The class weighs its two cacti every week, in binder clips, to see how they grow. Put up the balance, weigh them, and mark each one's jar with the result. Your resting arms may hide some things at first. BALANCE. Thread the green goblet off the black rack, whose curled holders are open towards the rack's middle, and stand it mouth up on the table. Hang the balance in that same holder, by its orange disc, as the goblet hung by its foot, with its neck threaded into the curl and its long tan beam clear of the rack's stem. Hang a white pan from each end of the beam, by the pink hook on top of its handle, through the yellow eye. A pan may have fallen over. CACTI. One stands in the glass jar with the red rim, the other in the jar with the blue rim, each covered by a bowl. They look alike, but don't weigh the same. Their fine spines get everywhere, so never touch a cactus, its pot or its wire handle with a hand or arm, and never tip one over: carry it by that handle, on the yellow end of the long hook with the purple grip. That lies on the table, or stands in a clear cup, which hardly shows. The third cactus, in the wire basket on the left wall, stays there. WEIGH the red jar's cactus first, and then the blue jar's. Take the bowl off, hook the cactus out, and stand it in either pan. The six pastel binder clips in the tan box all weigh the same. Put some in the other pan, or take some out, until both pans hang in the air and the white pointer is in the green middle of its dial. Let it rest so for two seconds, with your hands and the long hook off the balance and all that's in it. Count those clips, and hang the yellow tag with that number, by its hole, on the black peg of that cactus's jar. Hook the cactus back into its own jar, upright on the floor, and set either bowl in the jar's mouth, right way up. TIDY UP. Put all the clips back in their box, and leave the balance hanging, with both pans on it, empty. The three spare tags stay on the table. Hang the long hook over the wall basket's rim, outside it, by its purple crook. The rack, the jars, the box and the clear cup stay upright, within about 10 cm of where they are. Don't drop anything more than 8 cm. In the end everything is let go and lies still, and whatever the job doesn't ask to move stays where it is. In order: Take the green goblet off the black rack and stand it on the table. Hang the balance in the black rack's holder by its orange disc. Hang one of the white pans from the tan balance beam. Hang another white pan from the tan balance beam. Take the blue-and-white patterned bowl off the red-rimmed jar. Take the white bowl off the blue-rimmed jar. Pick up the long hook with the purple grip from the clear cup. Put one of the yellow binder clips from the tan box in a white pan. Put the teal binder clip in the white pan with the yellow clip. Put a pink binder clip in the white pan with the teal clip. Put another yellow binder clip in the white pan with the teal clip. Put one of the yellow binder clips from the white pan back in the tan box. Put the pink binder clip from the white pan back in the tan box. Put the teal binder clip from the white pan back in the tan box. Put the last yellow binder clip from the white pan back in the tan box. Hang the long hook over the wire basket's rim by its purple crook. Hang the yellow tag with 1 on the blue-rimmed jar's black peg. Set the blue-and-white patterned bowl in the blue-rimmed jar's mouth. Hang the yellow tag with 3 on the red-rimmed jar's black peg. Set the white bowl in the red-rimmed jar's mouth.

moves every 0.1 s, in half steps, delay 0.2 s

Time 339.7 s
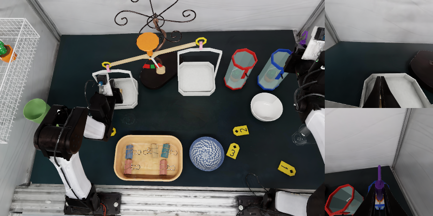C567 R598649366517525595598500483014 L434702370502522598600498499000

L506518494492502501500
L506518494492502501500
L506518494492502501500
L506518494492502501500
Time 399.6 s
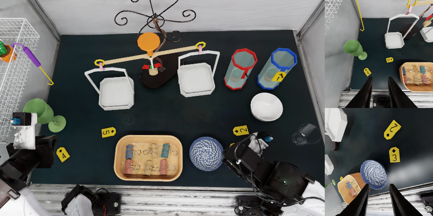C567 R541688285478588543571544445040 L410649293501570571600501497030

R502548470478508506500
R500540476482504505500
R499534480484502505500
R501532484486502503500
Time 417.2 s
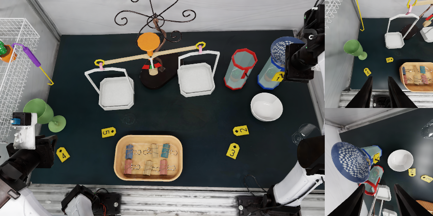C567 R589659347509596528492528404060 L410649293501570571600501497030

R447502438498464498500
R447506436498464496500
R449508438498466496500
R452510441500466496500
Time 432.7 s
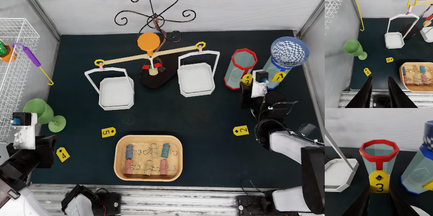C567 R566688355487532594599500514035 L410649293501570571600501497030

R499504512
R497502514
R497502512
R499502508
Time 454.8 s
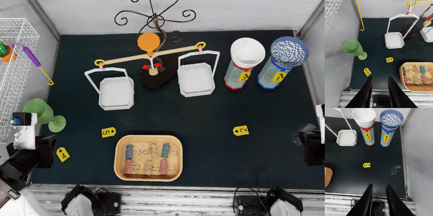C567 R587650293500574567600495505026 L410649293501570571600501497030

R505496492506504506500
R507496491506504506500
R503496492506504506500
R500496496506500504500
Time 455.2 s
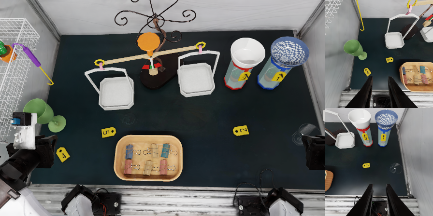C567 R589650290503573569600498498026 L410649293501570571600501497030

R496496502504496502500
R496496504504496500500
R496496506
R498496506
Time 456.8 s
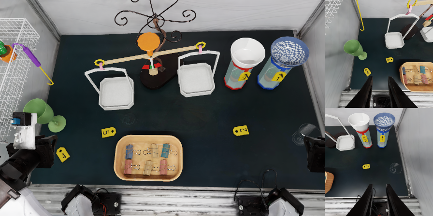C567 R589649290503571571600499497026 L410649293501570571600501497030

hold
hold
hold
hold
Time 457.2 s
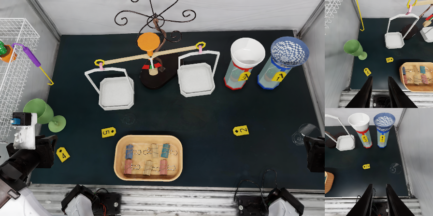C567 R589649290503571571600499497026 L410649293501570571600501497030

hold
hold
hold
hold
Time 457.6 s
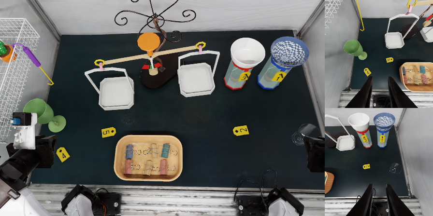C567 R589649290503571571600499497026 L410649293501570571600501497030

done
